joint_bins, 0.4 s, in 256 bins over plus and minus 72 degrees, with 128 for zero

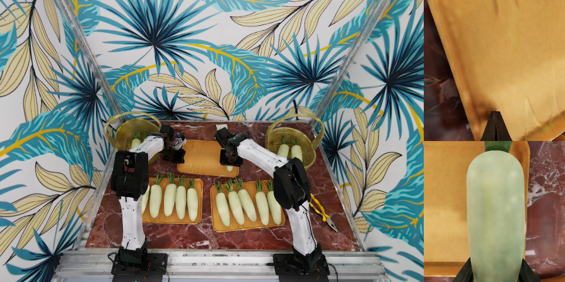R joints 35 125 105 -56 12 39, 416 -56 66, 29 -3 -96, -10 -99 0, 45. L joints -7 125 92 -44 22 8, 450 184 17, 15 -40 -90, -33 -88 34, 0. Camera -100 37 889, 62 0 -79, 0 -100 1

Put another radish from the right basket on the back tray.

128 131 122 137 128 128 75 128 128 128 128 128 128 0
